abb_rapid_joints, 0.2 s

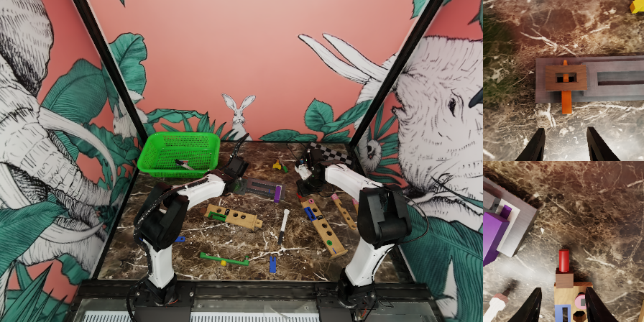R joints 12 105 73 -44 -2 -7, 383 -223 74, 24 8 -97, 31 -95 0, 43. L joints -34 108 73 -23 -10 -16, 400 68 89, 52 -15 -84, -25 -97 2, 42. Camera -122 54 879, 64 0 -77, 1 -100 1
T_ROB_R: MoveAbsJ [11.9,104.9,73.4,-43.6,-2.1,-7.1], vmax, fine, tool0;
T_ROB_R: g_MoveTo 43.4;
T_ROB_L: MoveAbsJ [-33.7,107.6,72.9,-22.9,-10.3,-16.4], vmax, fine, tool0;
T_ROB_L: g_MoveTo 42.2;

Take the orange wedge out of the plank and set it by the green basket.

T_ROB_R: MoveAbsJ [12.6,107.1,74.7,-43.3,-1.3,-7.7], vmax, fine, tool0;
T_ROB_R: g_MoveTo 43.2;
T_ROB_L: MoveAbsJ [-34.3,109.9,76.3,-26.6,-11.1,-17.8], vmax, fine, tool0;
